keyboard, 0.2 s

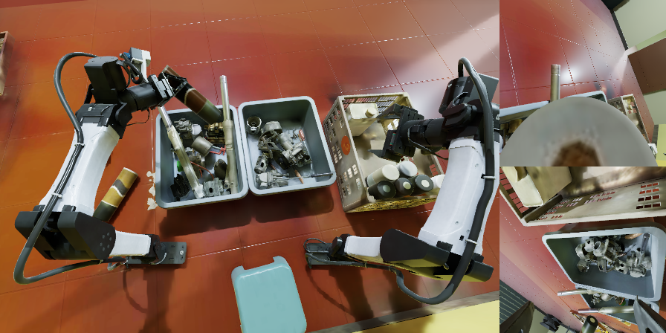R 354 501 294, -25 86 45, -22 40 -89, 87. L -196 496 445, 64 37 67, 63 -75 -19, 56. Camera 818, 2 93 37, 100 -2 0

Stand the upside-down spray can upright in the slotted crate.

R> a9 r8 w2 i2 q1 j3 L> d21 f3 s1 k2 l2 x41
